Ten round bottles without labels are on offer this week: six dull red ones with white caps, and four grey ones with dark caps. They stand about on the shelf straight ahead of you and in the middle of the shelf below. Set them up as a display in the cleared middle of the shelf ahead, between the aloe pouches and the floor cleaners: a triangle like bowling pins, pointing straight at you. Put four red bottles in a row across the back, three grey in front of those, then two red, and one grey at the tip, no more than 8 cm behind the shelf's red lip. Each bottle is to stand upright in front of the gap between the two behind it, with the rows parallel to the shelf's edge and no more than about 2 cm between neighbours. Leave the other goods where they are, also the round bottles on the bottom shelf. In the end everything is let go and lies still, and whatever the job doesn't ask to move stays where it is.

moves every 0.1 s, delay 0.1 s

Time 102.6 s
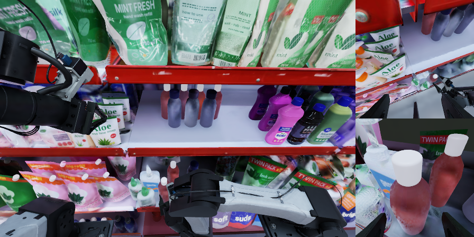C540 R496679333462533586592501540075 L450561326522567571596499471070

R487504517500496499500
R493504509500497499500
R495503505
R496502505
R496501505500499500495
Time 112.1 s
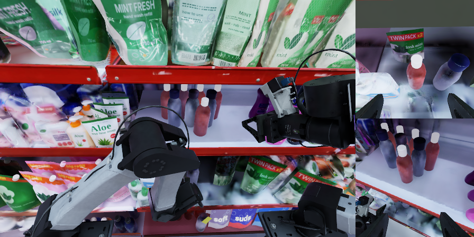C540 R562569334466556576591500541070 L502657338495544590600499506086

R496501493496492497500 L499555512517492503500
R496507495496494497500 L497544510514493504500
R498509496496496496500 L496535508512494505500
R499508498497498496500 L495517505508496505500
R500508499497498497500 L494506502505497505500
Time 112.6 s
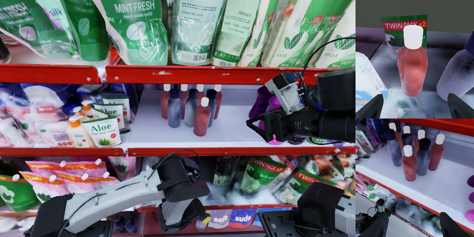C540 R561567332462557573589500546070 L503676341490530595599496512086

R500506500497499497500 L493500501503497504500
R500505500498499498500 L495500501503498502500
R499503500 L495501500502498502500
L494501500502498503500
L494502500501499503500
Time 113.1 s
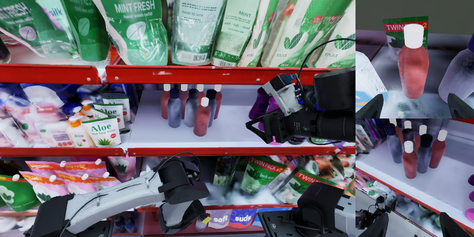C540 R561568332462559571588499547070 L503676342488527595599497513086

L495502500
L497501500
L499500500
hold
hold
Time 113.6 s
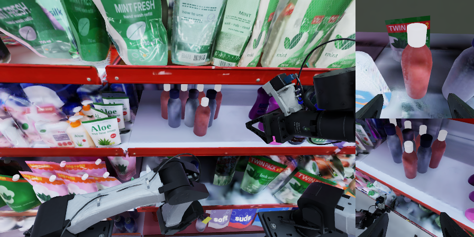C540 R561568332462559571588499547070 L502677342487526596599500514086

L500502515
L500503529
L497506539
L496509543497502505500
L500509536496504505500
L503508529496505504500
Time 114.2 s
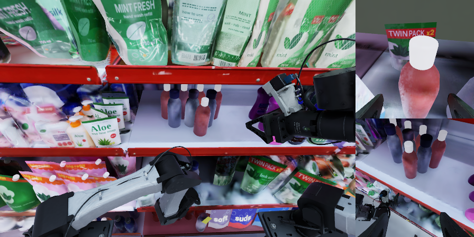C540 R561568332462559571588499547070 L499677355483524596598497518086

L506505516497505503500
L507504508498505501500
L506504503498504501500
L505504502498504500500
L504503502498503499484
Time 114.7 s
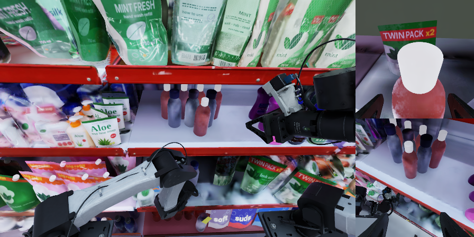C540 R561568332462559571588499547070 L500678359484525596599500516086

L504503502498503499484
L503502502499502499492
L502501502
hold
hold
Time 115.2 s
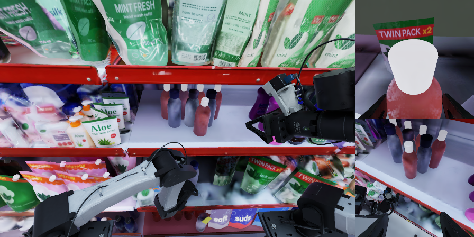C540 R561568332462559571588499547070 L501679359487526596599500513071

hold
hold
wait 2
L499500500500500500478
L499500500500500500478
L500500499500500500488
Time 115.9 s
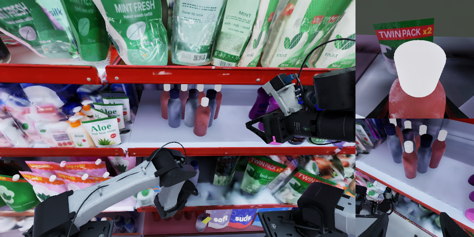C540 R561568332462559571588499547070 L500679360487526596599499514061

L500500499500500500489
L500500499500500500489
L500489499
L500477499
L502466487
L508456479503500499490
L518442465506501496490
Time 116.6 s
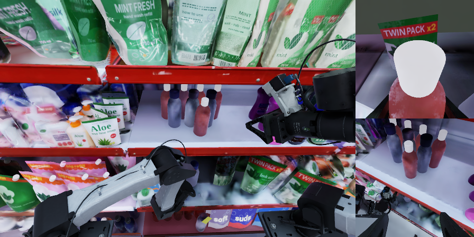C540 R561569332462559571588499547070 L497678356487530594599505512060

L526432453509503493490
L526421450511504491490
L522416453512503491490
L515409462511502492490
L513403470510502492490
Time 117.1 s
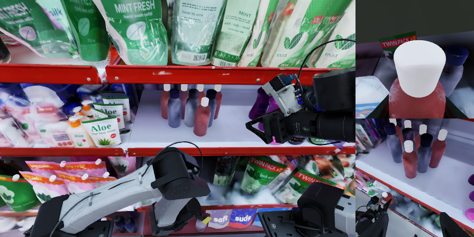C540 R561569332462559571588499547070 L505656334503528596600507495060

L511398478510502491490
L510397482509502491490
L507399485509503493490
L504400488509503495490
L501401492509503496490
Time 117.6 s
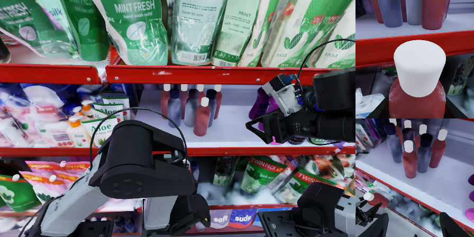C540 R561569332462559571588499547070 L511625327514523596599500486060

L499402494508504497490
L496401503508504497490
L495400511508505497490
L492420538507505498490
L487440564506505500490
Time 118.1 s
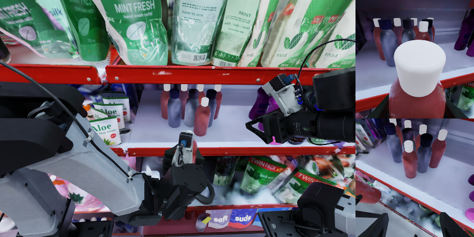C540 R561569332462559571588499547070 L511586330522514597598497478060

L491473576502506503490
L502489573499510502490
L517497562494513499490
L524505555489514499490
L530502545493512496490
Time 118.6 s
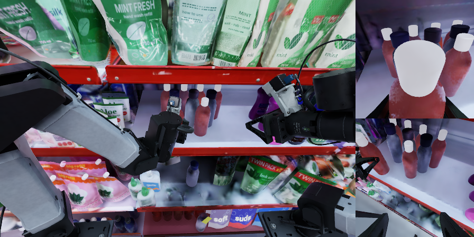C540 R561569332462559571588499547070 L503591360520527594597506477060

L532493542499508491490
L528488532503506491490
L521489524504504492490
L514495512504503494490
L510500506503502496490
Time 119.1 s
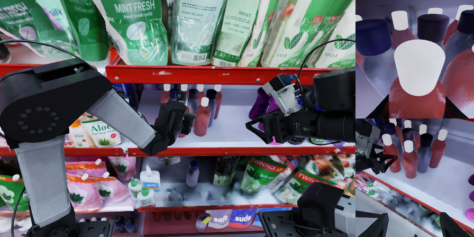C540 R561569332462559571588499547070 L509595373526528592596501473060

L507500502502502497490
L506499501
L505499500
L505499500
L505499500
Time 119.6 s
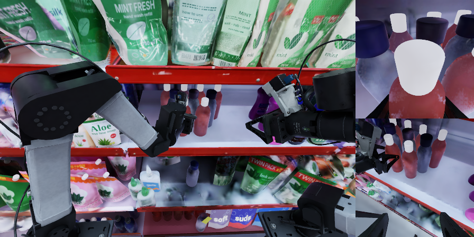C540 R561569332462559571588499547070 L510595373527525593596499472060

L505499500
L504499500
L504499500
L504499500
L503499500
L502499499
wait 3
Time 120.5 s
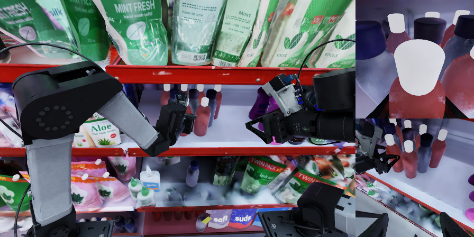C540 R561569332462559571588499547070 L511595373528525593596499471060

L501499499500500500514
L501500499500500500510
L499499494500500500506
L495498491
L490497480
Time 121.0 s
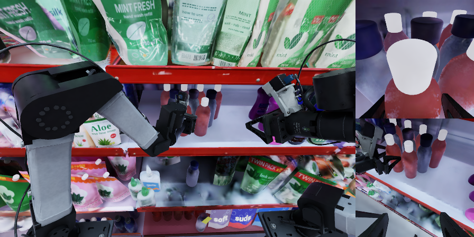C540 R561569332462559571588499547070 L511595373530526592595498470070

L485496469
L479491450501498500508
L476486439502497498508
L484499431503492498513
L492515431503487497509
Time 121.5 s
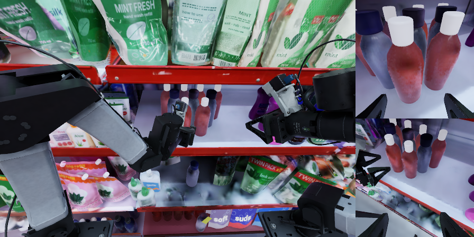C540 R561569332462559571588499547070 L510595356534527590594499465079

L498541440502483499505
L496557452501479501500
L494570472501478502500
L500563488504479498500
L503561502505480495500
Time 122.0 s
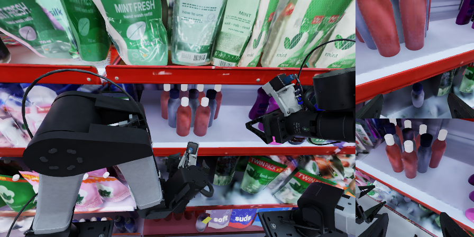C540 R561569332462559571588499547070 L519620333524529593597502474086

L503563506505483496500
L502564509505485496500
L501565510505487498500
L500566511505488499500
L499565513505489499500
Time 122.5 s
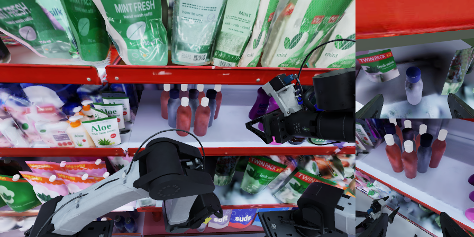C540 R561569332462559571588499547070 L524648335514527595599500485086

L497560513505490499500
L494554514505490499500
L491542514505490500500
L490532512505491500500
L489516508504492501500
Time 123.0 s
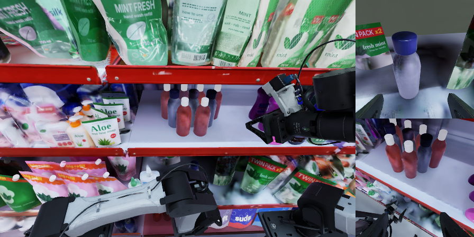C540 R561569332462559571588499547070 L529676339510524597599497490086

L487505505504493502500
L486497505503493502500
L486497504503493503500
L485498504503494503500
L486497504503494503500
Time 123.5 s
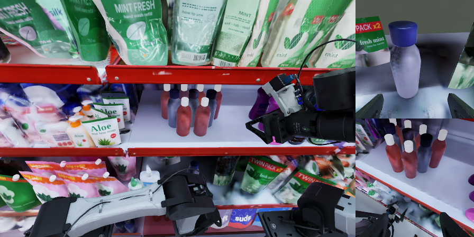C540 R561569332462559571588499547070 L529677340509523597600497491086

L487498503503495502500
L490499502502496502500
L493500500501498502500
L495501500
L496502499
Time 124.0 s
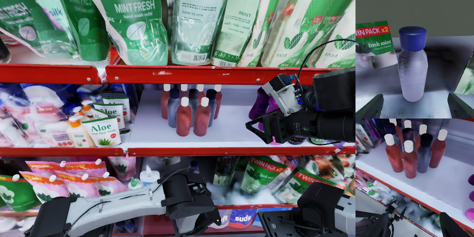C540 R561569332462559571588499547070 L526676341504521598600498496086

L497502499
L498502499
hold
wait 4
L502503515
L502504529
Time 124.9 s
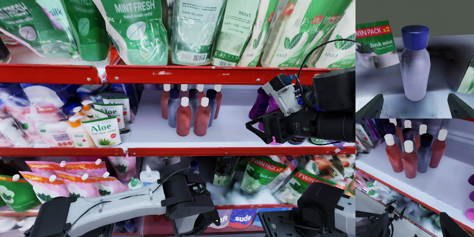C540 R561569332462559571588499547070 L525677341504521598600499497086

L505506541
L511503545
L516500537500504500500
L518499529500505499500
L516498516500504499500
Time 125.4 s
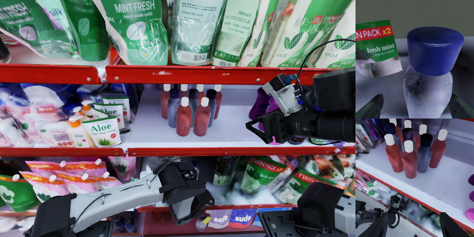C540 R561569332462559571588499547070 L523679356500521598600500500086

L513498508500504499500
L512497503500503499500
L512498502500503498500
L511497502500502498484
L511497502500502497484
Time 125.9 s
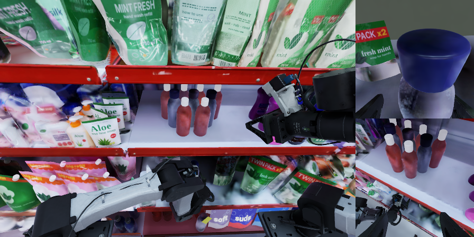C540 R561569332462559571588499547070 L524679359502521598600501498079

L509497501500502498492
L505498501
L504499500
L503499500
L502499500
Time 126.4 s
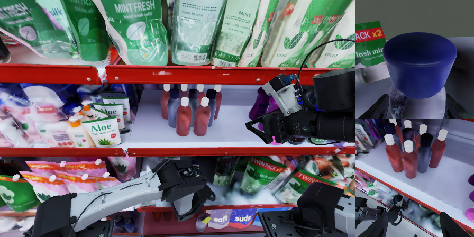C540 R561569332462559571588499547070 L526679359503521598600499497071

hold
hold
hold
L501499500500500500478
L500499500500500500478
L500499500500500500489
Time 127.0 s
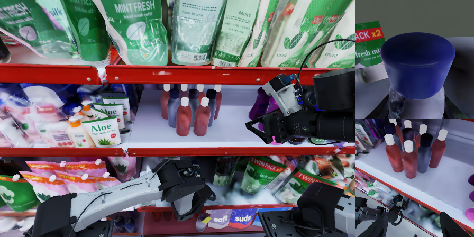C540 R561569332462559571588499547070 L526679359504521598600499496061

L500499500500500500489
L500499500500500500490
L500488500
L500476500
L501465490
L505454481
L511440467504499495490
